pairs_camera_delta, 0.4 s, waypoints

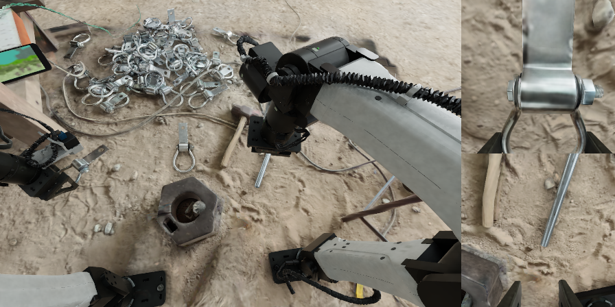R 83 -9 446, -3 35 94, 99 13 -1, 32. L -440 67 496, 3 29 96, 82 54 -19, 67. Camera 570, 6 -46 -89

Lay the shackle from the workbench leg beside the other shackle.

R: position x=+0 y=+0 z=+0 grip=+1 | L: position x=+119 y=-40 z=+1 rotation rx=+3.3 ry=-8.3 rz=-25.4 grip=-15
